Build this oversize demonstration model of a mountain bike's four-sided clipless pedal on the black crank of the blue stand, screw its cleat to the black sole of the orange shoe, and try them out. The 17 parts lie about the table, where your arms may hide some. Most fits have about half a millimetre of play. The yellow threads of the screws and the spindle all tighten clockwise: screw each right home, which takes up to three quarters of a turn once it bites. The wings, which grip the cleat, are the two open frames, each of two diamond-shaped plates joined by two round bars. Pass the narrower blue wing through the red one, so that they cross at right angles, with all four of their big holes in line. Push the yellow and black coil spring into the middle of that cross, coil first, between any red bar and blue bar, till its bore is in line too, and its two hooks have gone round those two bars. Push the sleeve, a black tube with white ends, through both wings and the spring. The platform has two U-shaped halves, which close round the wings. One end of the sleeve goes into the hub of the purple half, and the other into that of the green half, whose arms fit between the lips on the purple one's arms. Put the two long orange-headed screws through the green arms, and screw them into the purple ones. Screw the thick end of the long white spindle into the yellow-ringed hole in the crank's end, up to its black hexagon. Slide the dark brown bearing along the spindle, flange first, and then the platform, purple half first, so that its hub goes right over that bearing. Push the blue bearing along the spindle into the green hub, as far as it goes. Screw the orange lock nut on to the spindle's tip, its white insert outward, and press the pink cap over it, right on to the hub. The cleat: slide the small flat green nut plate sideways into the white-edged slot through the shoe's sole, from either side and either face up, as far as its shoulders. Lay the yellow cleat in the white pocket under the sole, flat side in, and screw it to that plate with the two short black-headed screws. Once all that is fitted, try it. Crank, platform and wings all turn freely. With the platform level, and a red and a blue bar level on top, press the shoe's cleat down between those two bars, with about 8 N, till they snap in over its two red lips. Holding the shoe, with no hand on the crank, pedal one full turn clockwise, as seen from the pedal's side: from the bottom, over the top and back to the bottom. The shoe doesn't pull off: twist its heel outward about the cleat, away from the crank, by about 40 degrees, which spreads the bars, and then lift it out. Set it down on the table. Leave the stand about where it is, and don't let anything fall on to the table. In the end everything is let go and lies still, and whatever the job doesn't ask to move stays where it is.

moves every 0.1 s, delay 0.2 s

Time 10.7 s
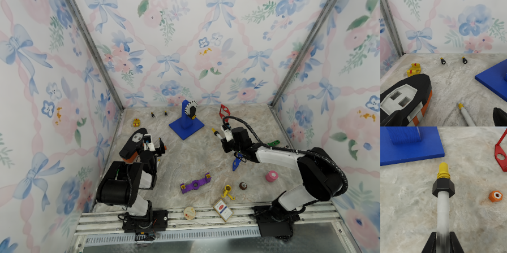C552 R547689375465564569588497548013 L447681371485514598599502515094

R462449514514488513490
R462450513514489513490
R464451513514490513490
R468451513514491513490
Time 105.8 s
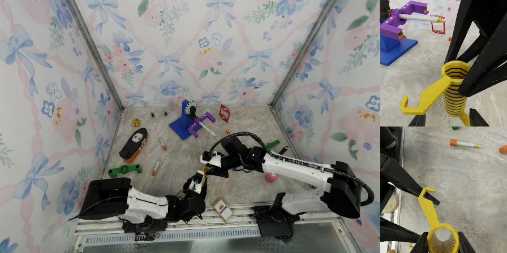C552 R520676324428569501506504600030 L515683319541527587590500457045

L511501505499504498500
L511501504499504498500
L511499504499504497500
L512499505499504498500
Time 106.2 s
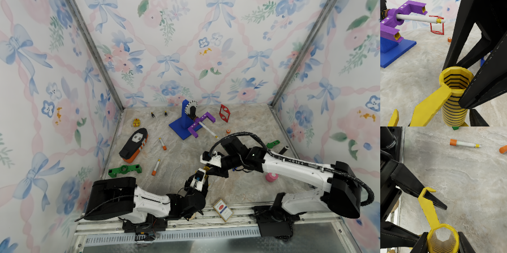C552 R520676324428569501506504600030 L516683322542527587590499456045

L511499504499503498500
L509497502500503498500
L508496500500503498500
L508495499500503497500
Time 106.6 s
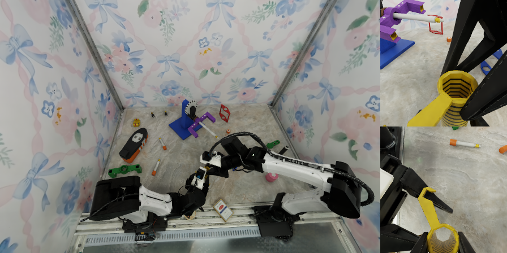C552 R520676324428569502506504600030 L517685324543527586590499456046

L507496499499503497500
L507497499499502498500
L506497499
L505497499
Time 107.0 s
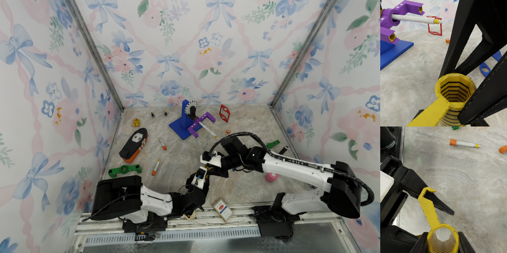C552 R520676324428569502506504600030 L518684324544526586589499455046

L504497499
L502499499
hold
hold
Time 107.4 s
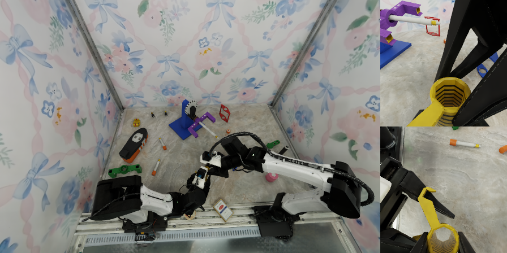C552 R520676324428569502506504600030 L519683324545526585589497454046

hold
L500501500500500500460
L500501500500500500460
L499501500500500500472
L499500500500500500472
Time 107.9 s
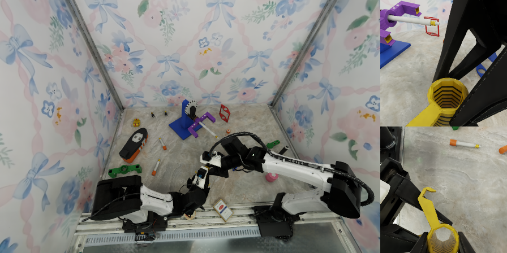C552 R520676324428569502506504600030 L519683324546526585588497454029

L499500500500500500472
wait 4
R500500500500500500515
R500500500500500500515
R500500500499500500514
hold
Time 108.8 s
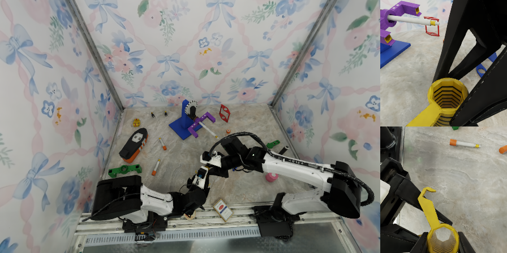C552 R519676324428569502506503600036 L519683324546526585588497453029

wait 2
R512490499
R523480499
R532470497
R535462498
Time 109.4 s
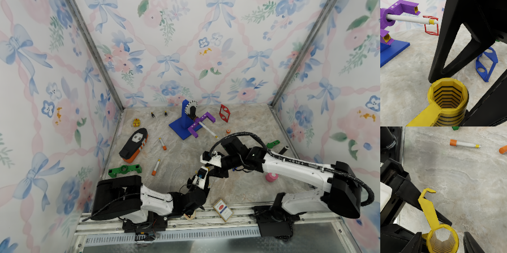C552 R521676324428569501506505600043 L520684324546527585588498453029

R523469499502499501500
R512483498
R505495498
R502497501
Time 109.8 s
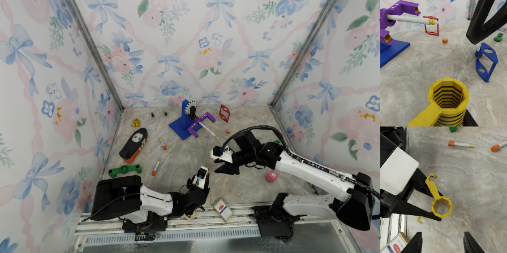C552 R529667324427568501507506600043 L519684324546527585588498453029

R501495503
R500494504503500501500
R499494505503500501500
R499494504503500501500
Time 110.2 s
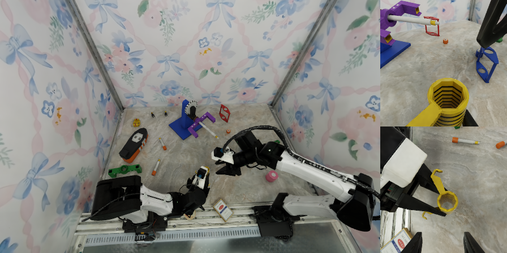C552 R531667322428570499505507600043 L519683324546526585588497453029

R499495503
R500498502
hold
hold
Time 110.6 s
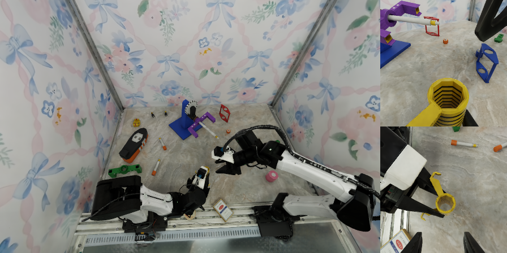C552 R530666323428569500505505600043 L519683324546526585588497453029

R510502512501503500491
R520505523501505500490
R526508529501506499494
R528510525500505499500 L507500502500503500490
R529513521498503499500 L513500504500506500490
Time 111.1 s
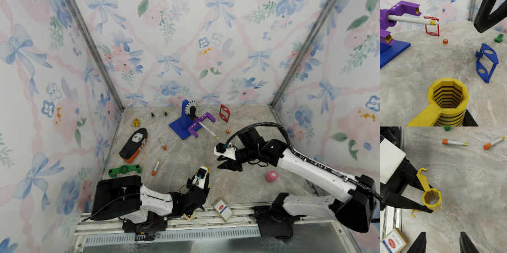C552 R534666329428569506511503599035 L519683324546526585588497453029

R528514519498502499500 L519500504500509500490
R530516517497502500500 L528501504501514501490
R531516514497502500500 L535498503501517501490
R530516512497502501500 L539495503501519500490
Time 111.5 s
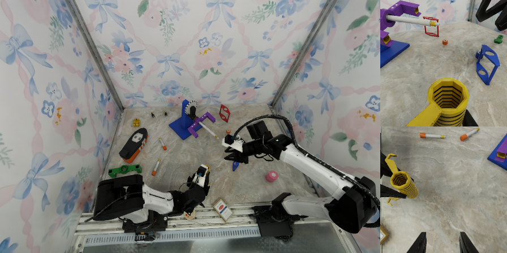C552 R544667340429569514520501598034 L520684326547526584588497452029

R530521510497502501500 L543491502501520499490
R530525508497502502500 L543492502502521499490
R530528505496502502500 L542494501502521500490
R529531504497503503500 L541496501502521500490
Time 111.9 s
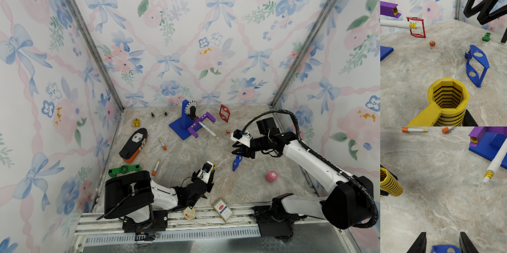C552 R555669348430568521527499596034 L528684329557527577581497441029

R528532503498503504500 L542495500502522500490
R526532502499502504500 L541494500502521499490
R527531501500503504500 L539494499502521499490
R526530500501503504500 L536495498502520499490
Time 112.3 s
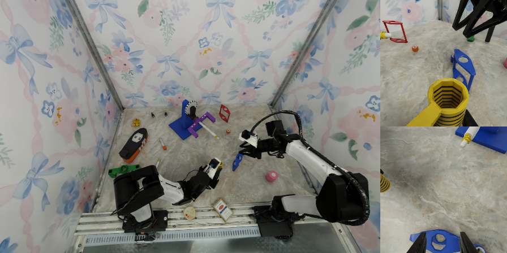C552 R567677352431568525535500594034 L537684332568528568571497430029

R525529498501503505500 L533496498502518500490
R515522496501501504500 L526496497502515500490
R511519494501500504500 L519497495502511500490
R508516493501500505500 L513500494501508501490
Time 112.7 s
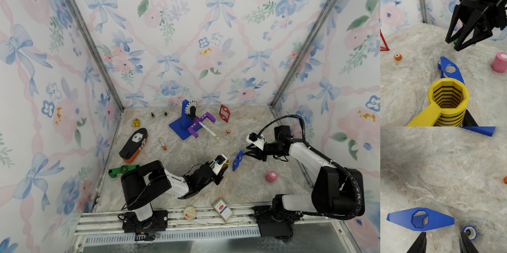C552 R578685355432566532542499591034 L545683334577527558561497421029

R509517492500501505500 L510502495501506501490
R507517491499501505500 L509502496501505501490
R504515491499500505500 L508502497501504501490
R502513491498500504500 L508501497501504501490
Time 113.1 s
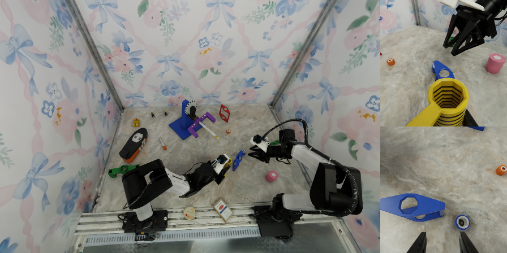C552 R583689355433564536545497589034 L547683334580526555557497418029

R501513491498500504500 L507501498500503500490
R500513490497500505500 L505500498
R501514490497500505500 L502500499
R500513490497500505500
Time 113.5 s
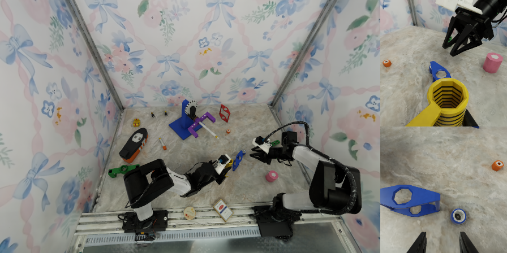C552 R586690355433563539546495588034 L549683333581527553555497417029

R497511490497499505500
R494509490496499504500
R493508490496499504500
R493508490496499504500
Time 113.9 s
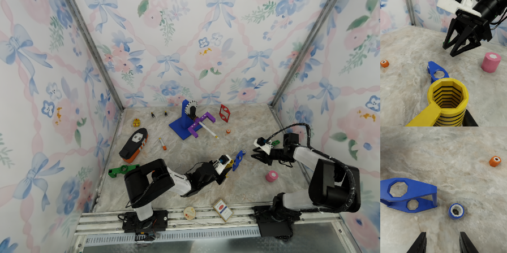C552 R588692355433563540548494588034 L549683333581527552554497416029

R493508490496499504500
R493507490496499505500
R494506492496499504500
R495504495497499503500
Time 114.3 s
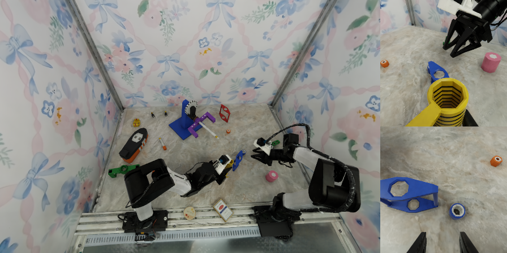C552 R587693354433562540547495588034 L549683333581527552554497416029

R497502497
R498501497
R499501498
R499501498
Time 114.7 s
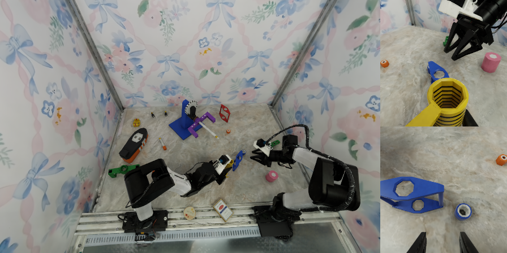C552 R587694353431561538547498588034 L549683333581527552554497416029

hold
hold
hold
hold
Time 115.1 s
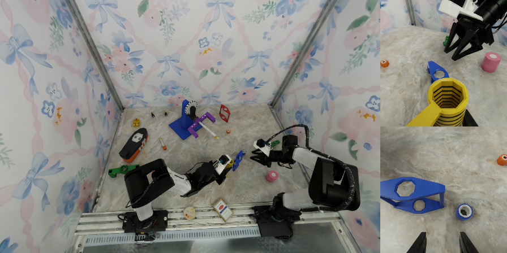C552 R586694353430561538547499588034 L549683333581527552554497416029

hold
R490508505
R482516510
R483515510
R487514516
R492510521503504497500
